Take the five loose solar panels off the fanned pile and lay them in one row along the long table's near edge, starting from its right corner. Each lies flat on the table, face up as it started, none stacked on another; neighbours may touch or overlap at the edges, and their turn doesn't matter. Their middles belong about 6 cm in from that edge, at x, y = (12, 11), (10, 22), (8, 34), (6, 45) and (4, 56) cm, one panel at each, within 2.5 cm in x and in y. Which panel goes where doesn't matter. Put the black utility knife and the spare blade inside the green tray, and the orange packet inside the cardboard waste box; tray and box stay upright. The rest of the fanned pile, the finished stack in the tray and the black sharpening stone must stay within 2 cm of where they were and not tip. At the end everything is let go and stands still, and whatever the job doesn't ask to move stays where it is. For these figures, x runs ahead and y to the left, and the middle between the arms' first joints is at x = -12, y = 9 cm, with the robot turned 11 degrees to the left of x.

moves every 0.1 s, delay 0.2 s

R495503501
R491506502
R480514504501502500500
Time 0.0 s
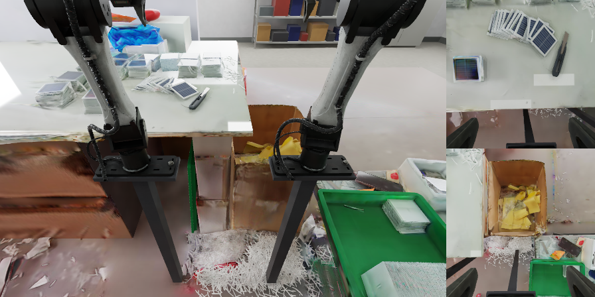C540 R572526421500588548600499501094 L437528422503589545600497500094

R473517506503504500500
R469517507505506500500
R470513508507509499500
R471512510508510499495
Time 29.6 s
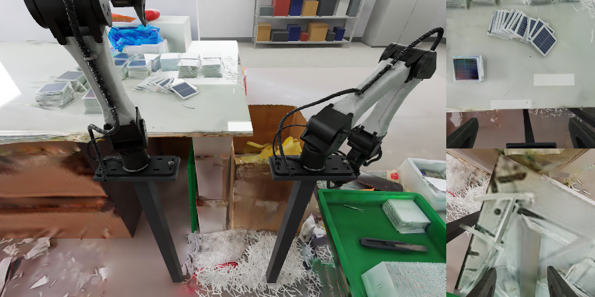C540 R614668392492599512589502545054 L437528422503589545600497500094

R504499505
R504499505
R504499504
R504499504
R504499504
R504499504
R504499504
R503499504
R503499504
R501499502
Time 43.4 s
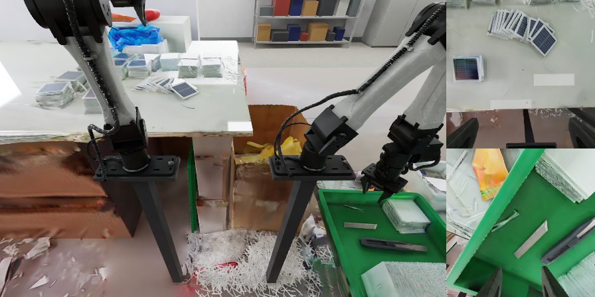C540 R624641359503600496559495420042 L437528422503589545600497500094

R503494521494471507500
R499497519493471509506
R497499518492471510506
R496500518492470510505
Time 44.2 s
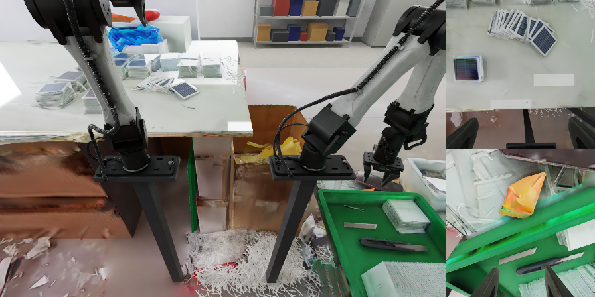C540 R632640372503599487592492461049 L437528422503589545600497500094

R496503512492470510505
R496508510492474509500
R496512510493477508500
R495523506494483507500
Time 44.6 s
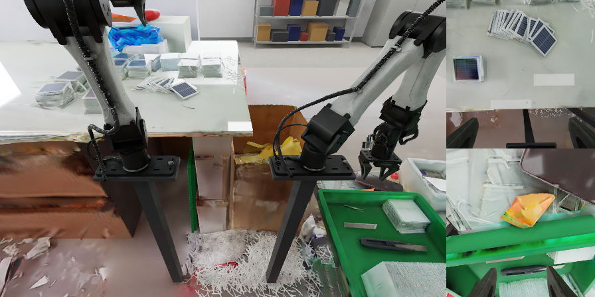C540 R634642378504598482599494486053 L437528422503589545600497500094

R495528502496488506500
R496524500497492505500
R500520501499494502500
R504516503500496500500
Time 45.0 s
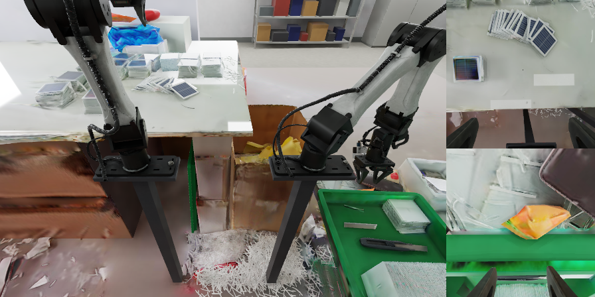C540 R633650378500597477600500500053 L437528422503589545600497500094

R505515503500496499500
R504514502500496500500
R503511502500496501500
R503508502500497501500
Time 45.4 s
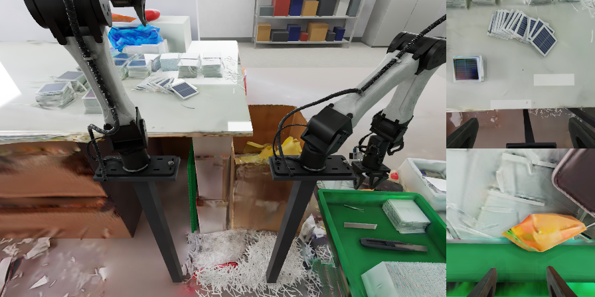C540 R632656378500597477600500501053 L437528422503589545600497500094

R503507502500497500500
R501507501500497501500
R500508500500497501500
R500508500500497501500
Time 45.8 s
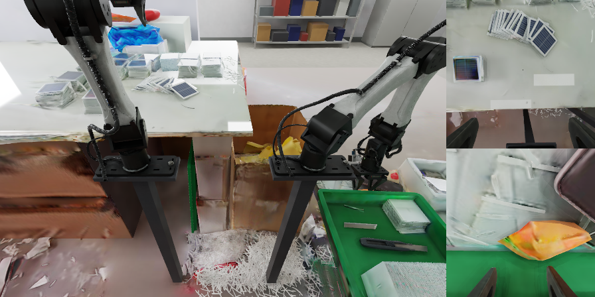C540 R633659378501597477600499502053 L437528422503589545600497500094

R501505501500497501500
R502502501500497501500
R503500501500497501500
R502500501500497501500
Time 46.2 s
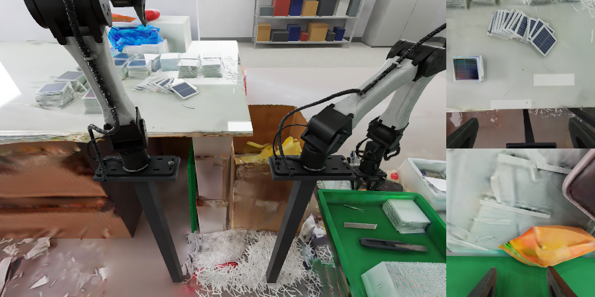C540 R632661378501597477600499502053 L437528422503589545600497500094

R501500501499497502500
R500500501499497502500
R500500500499497502500
R498500499499497503500
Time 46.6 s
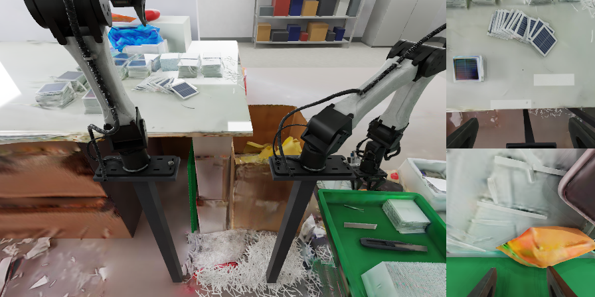C540 R633661378502597477600499503053 L437528422503589545600497500094

R497500499499497503500
R497501499496496503500
R496502498493494503500
R494507498490492503500
R490510496488491504500
R488513497490491505500
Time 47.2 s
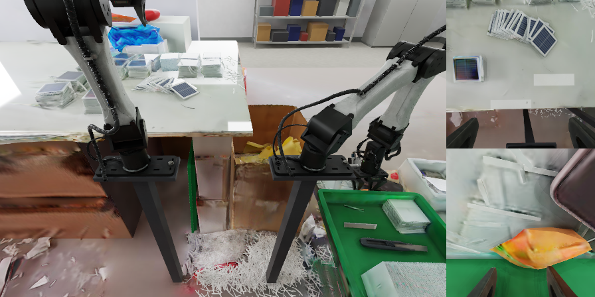C540 R635662378504597476600497503053 L437528422503589545600497500094

R488512497492493505500
R491509496495495505500
R494507498496496504500
R495504500497496504500
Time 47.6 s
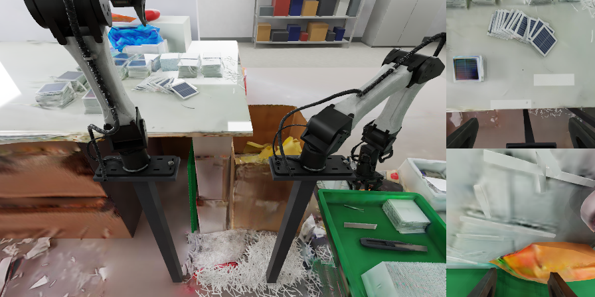C540 R633667378504595469600498508053 L437528422503589545600497500094

R495505500497496504500
R495506500498496504500
R494508500498496504500
R494507500498496503500
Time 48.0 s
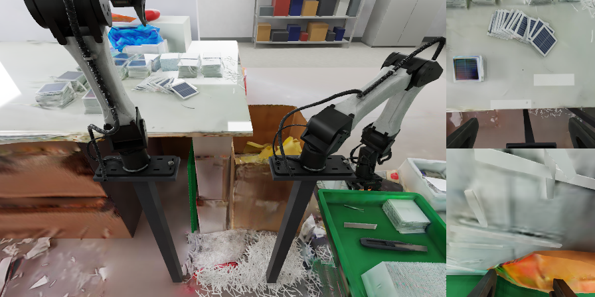C540 R634668377504595468600498508053 L437528422503589545600497500094

R494507500498497503500
R494507500498497503495
R494507500498497503495
R494507500499497502492
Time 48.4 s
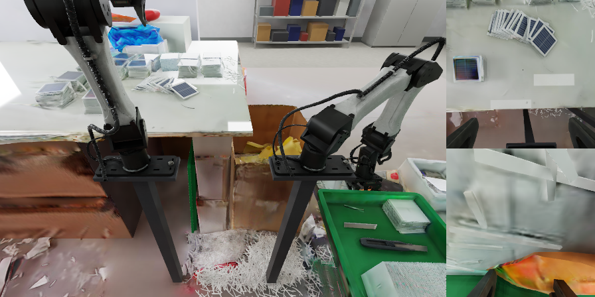C540 R634669377503595468600499508053 L437528422503589545600497500094

R495507500499497502492
R495507500499497502492
R495507501500497502492
R495507501500497502492
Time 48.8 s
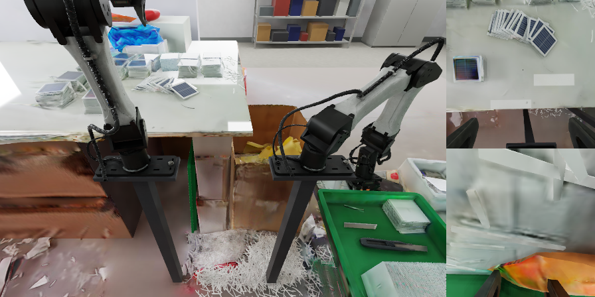C540 R633669377503594467600500509042 L437528422503589545600497500094

R495507502500497502492
R495505502500497502492
R495505503500497502492
R495505503501498502492
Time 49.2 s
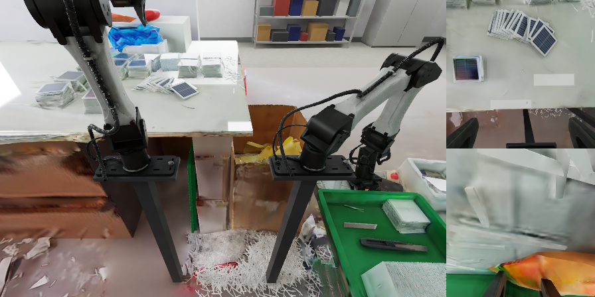C540 R633669377503594466600500509031 L437528422503589545600497500094

R495505503501498502492
R495505503501498502492
R495505503501498502492
R495505503501498502492
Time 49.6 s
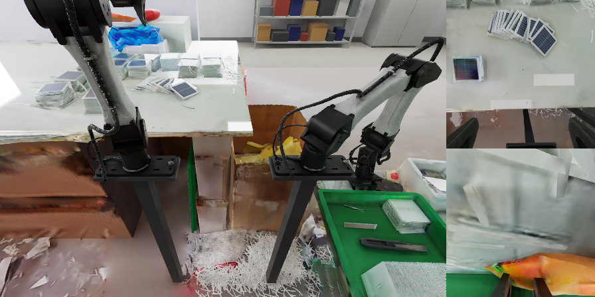C540 R633669377503594465600500509021 L437528422503589545600497500094

R494505503501498503492
R494505503501498503493
R495505503501498503495
R495505503501498503495
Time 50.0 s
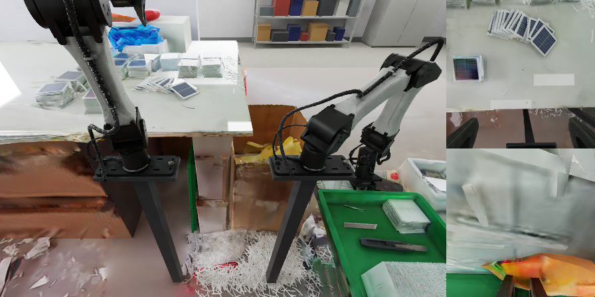C540 R633669377504594465600500509015 L437528422503589545600497500094

R494505504501498503506
R495505504501498502500
R495505503501498503500
R495505503501498503500
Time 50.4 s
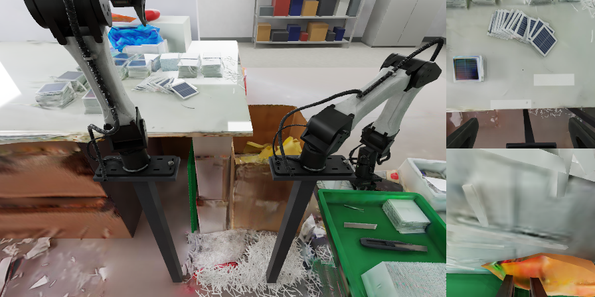C540 R633669377504594465600500509015 L437528422503589545600497500094

R494505503501498503500
R494505503501498503500
R494505503501498503500
R495505504501498503500
R494499504501498503500
R494493505501498503500
R493479507501498503500
R493465509501498503500
R494451512501498502500
R499442517502498501500
R499439517
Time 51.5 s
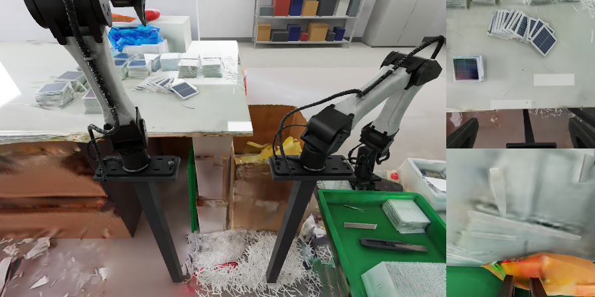C540 R631666376503593465600501510015 L437528422503589545600497500094

R493441513501499503500
R482445512499499505500
R474448514499499506500
R465456519501500506500
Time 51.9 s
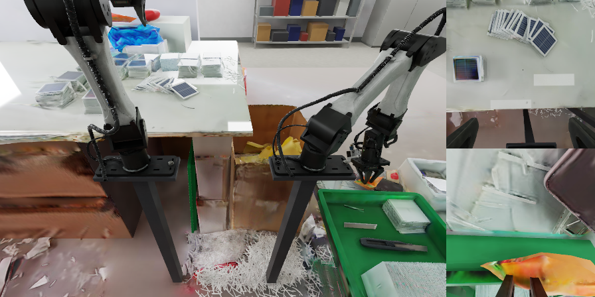C540 R635650380507594467599496511015 L437528422503589545600497500094

R459463522503501506500
R454474524504502506500
R452481526504503506500
R452486528505503505500
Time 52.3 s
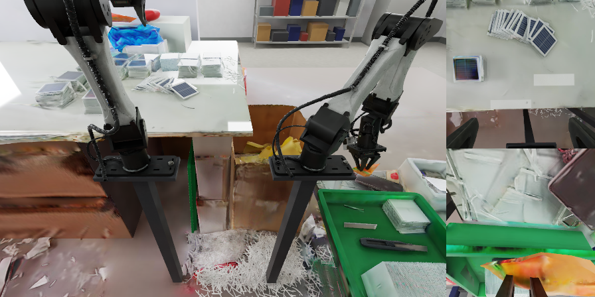C540 R628640386507595468599497512015 L437528422503589545600497500094

R452487528505504504500
R454486528506504504500
R456486530507505503500
R457487531507505503500
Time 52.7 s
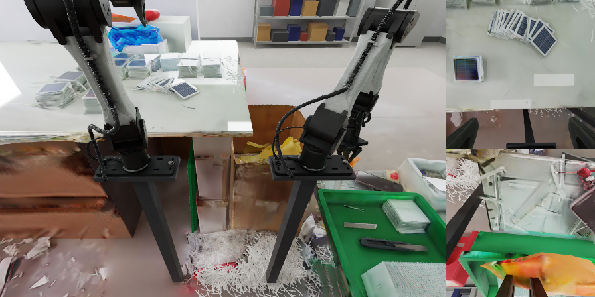C540 R614639394505596471599499513015 L437528422503589545600497500094

R457488531507505502500
R457488531507505502500
R457488531508505502500
R458488533508505502500
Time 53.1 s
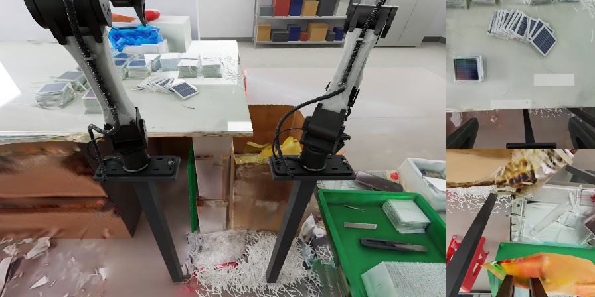C540 R602639402503597475599499512015 L437528422503589545600497500094

R458488533509505502500
R458488534509505502500
R458488535509505502500
R458488536509505502500
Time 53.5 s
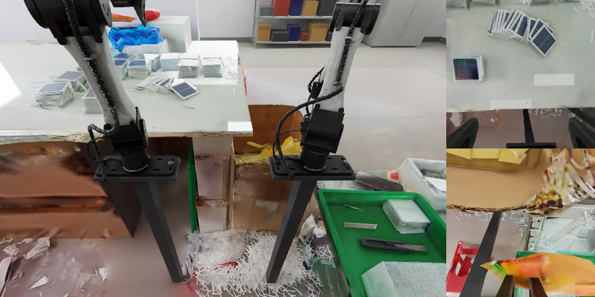C540 R590639410503598479599499511015 L437528422503589545600497500094

R459487538509505502500
R459487541510505502500
R459488541510505503500
R458489538509505503500
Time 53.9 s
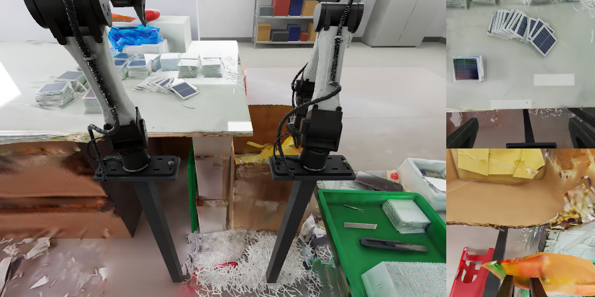C540 R578639418503599484600498509015 L437528422503589545600497500094

R457490537508504503500
R456494535507504503500
R456499532506504504500
R458510526505504504500
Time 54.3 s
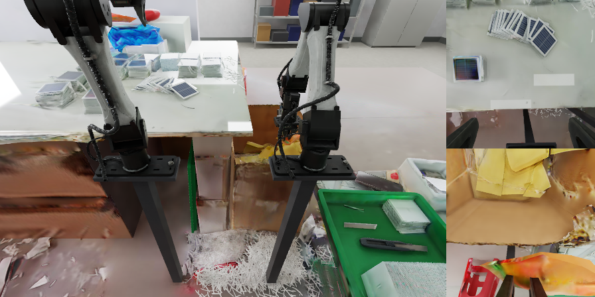C540 R567637429503600493600497507015 L437528422503589545600497500094

R460518523504504504500
R466527520503503503500
R471533519503503503500
R479537515503502503500
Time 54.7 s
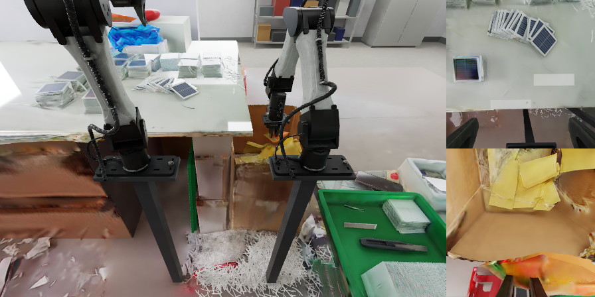C540 R556641436503600498600497505015 L437528422503589545600497500094

R484539512502502503500
R488540510502501503500
R489540510503500503500
R489540509503499503500
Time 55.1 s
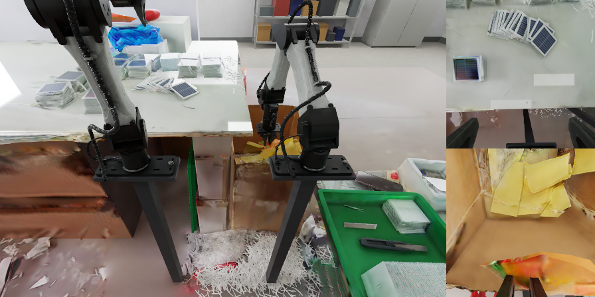C540 R552654438503600497600497503015 L437528422503589545600497500094

R489541509503499503500
R489541510503499503500
R489541509503499503500
R489541508503499503500
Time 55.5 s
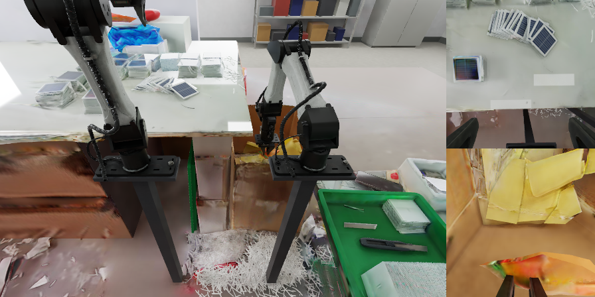C540 R552669439503600498600497502015 L437528422503589545600497500094

R489542508502499503500
R489542507502499503500
R489542506501499503500
R489541504501499503500
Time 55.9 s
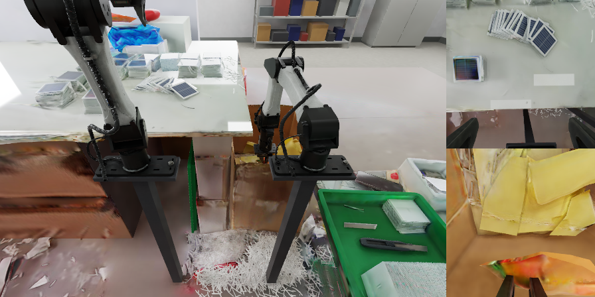C540 R552684439503600499600497502015 L437528422503589545600497500094

R489542504501499503500
R489542503501499503500
R489540502500499503500
R490527501500499503500
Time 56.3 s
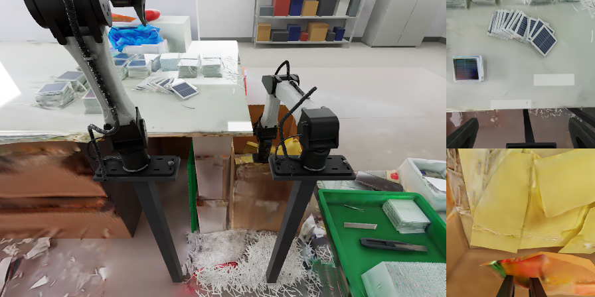C540 R552698440503600500600497502015 L437528422503589545600497500094

R490522501499499503500
R490519501499499503500
R489519502499499503500
R490517495497498503500
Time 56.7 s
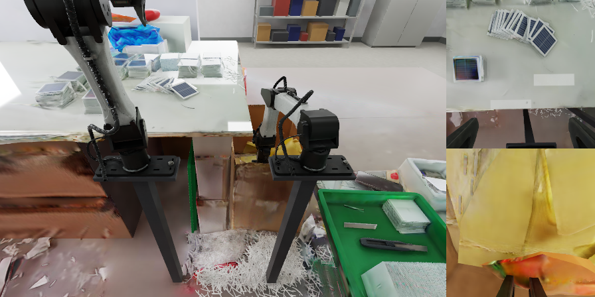C540 R552709441502600502600498502015 L437528422503589545600497500094

R491515490496498502500
R491513491495498502500
R491510492496499502500
R491506493496498502500
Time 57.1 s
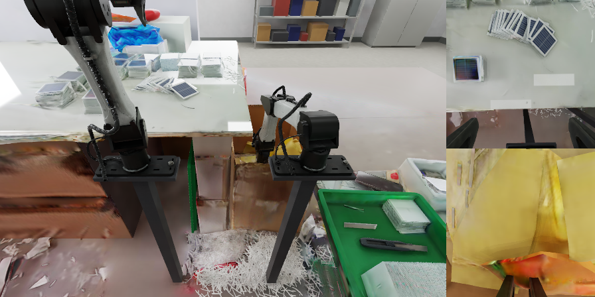C540 R552715442502600504600498502014 L437528422503589545600497500094

R491505493496498502500
R491506494496498502500
R491508494496498502500
R491508492495498502500
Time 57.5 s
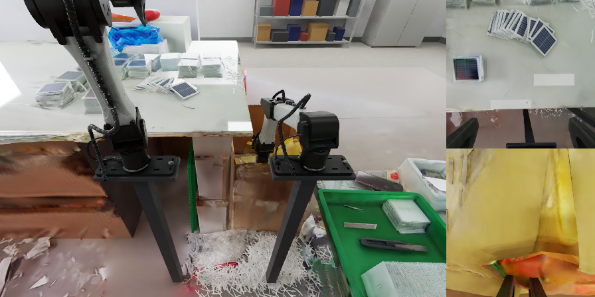C540 R551717442502600504600498502014 L437528422503589545600497500094

R491505490495498502500
R491502490495498502500
R491500491496498502500
R491500492496498502500
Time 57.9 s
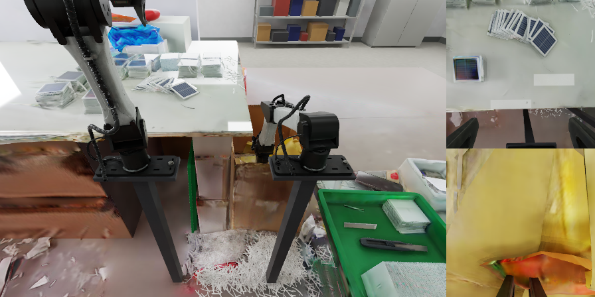C540 R551719443502600504600498502014 L437528422503589545600497500094

R491500492496498502500
R491500492496498502500
R491500492496498502500
R491500492496498502500
R492500493496499502500
R495500496498499502500
R498500498
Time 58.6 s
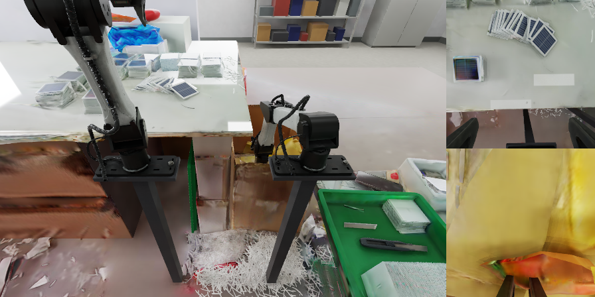C540 R550719441501600502600499503014 L437528422503589545600497500094

hold
hold
hold
R500500499499500500536
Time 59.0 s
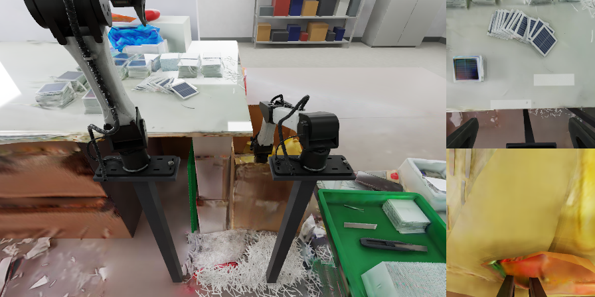C540 R549719441500600501600500504014 L437528422503589545600497500094

R500500499499500500536
R500500499499500500520
hold
hold
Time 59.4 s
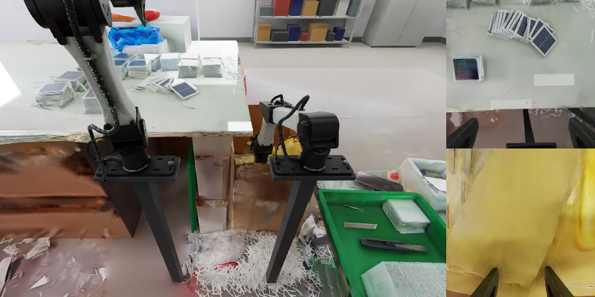C540 R549719441500600500600500504049 L437528422503589545600497500094

hold
R500495502
R500489502
R500480504
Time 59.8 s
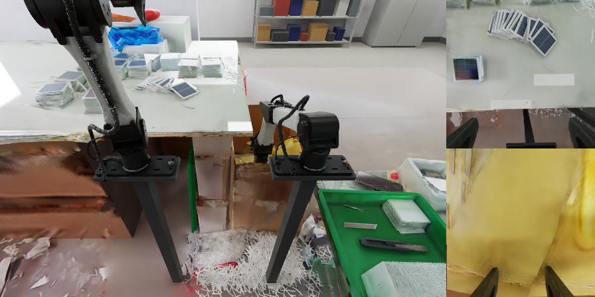C540 R549719441500600500600500504049 L437528422503589545600497500094

R500470509
R498458526504500501500
R496451542508500501500
R495447545509500501500
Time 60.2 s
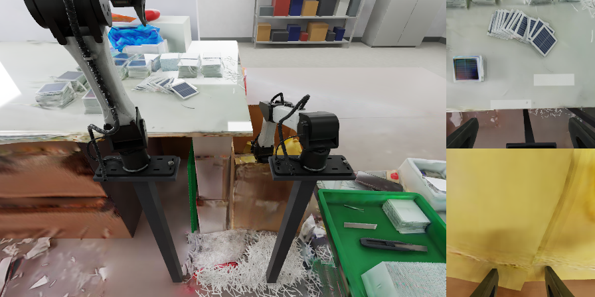C540 R550718432501600492600499504049 L437528422503589545600497500094

R497448539508500501500
R498447529507500501500
R499445524506500501500
R499442524506500501500
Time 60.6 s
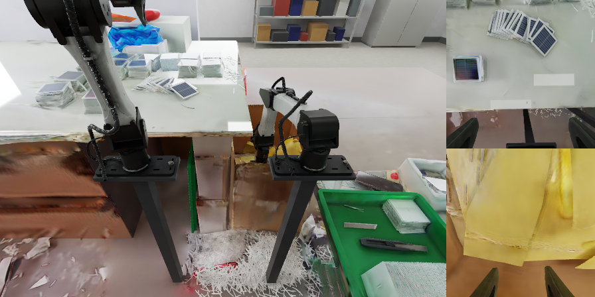C540 R549706438501600494600500504049 L437528422503589545600497500094

R498440528508500501500
R498439528508500501500
R499439525507500501500
R499440522507500501500
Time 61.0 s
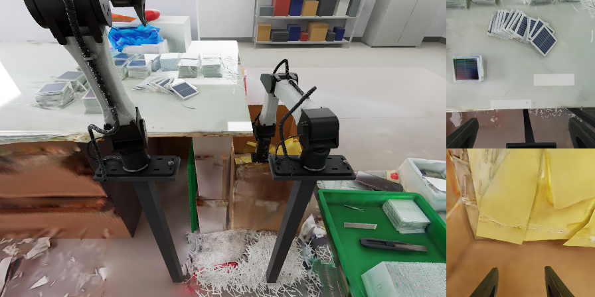C540 R549692438501600494600500504049 L437528422503589545600497500094

R500440517505500500500
R500440513504500500500
R501440512503500500500
R501440511503500500500
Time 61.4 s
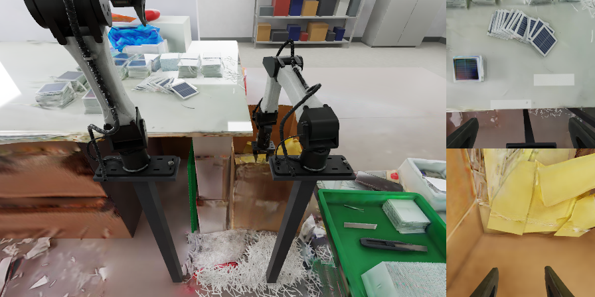C540 R549678441500600497600500503049 L437528422503589545600497500094

R501440509
R502440507
R502440505
R503440503
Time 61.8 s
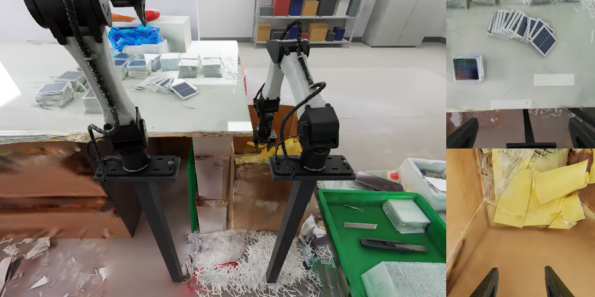C540 R549663443500600498600500503049 L437528422503589545600497500094

R504440501
R506441498503500500500
R508441496504500500500
R509442494506500500505
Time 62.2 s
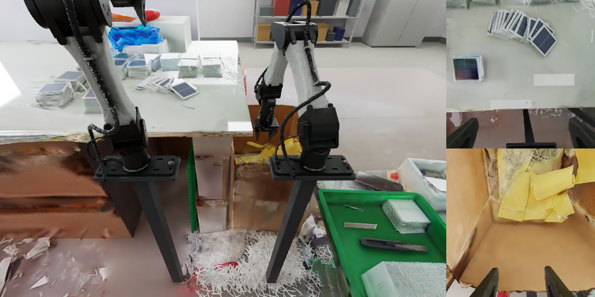C540 R549648444500600499600500504049 L437528422503589545600497500094

R510443495507500500505
R512443495508500500506
R514444495508500499500
R515445493508500499505
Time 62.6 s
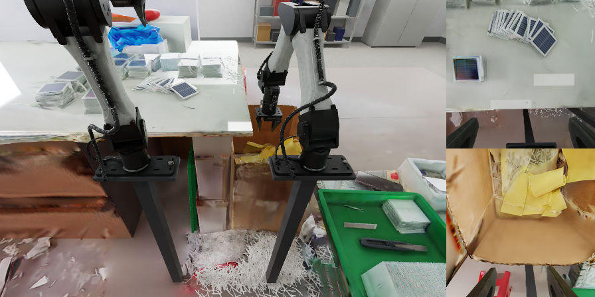C540 R549633441499600503600501503054 L437528422503589545600497500094

R515446492508499499500
R515446491508499499505
R515447491508499499500
R515447490508499498505
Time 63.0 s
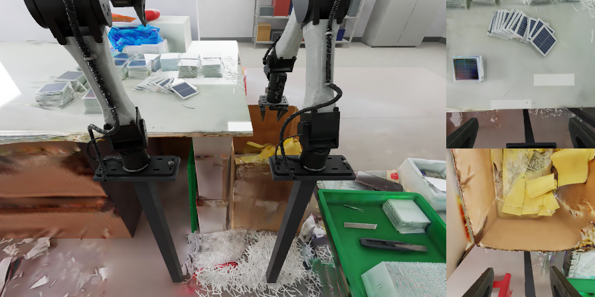C540 R552618440499600509600501502060 L437528422503589545600497500094

R515447489507499498500
R516448487507499498500
R516449486507499498500
R516449486507499498506
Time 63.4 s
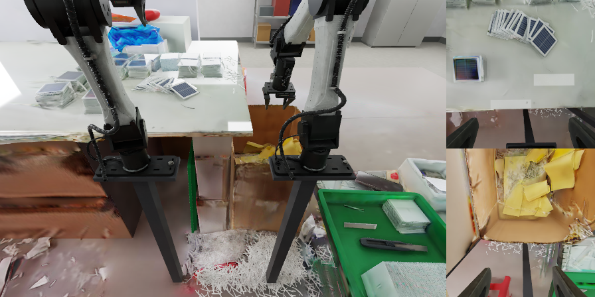C540 R554603438498599516600501502065 L437528422503589545600497500094

R515450486507499498506
R515450487507499498506
R515447489508499498500
R515443492510499499505
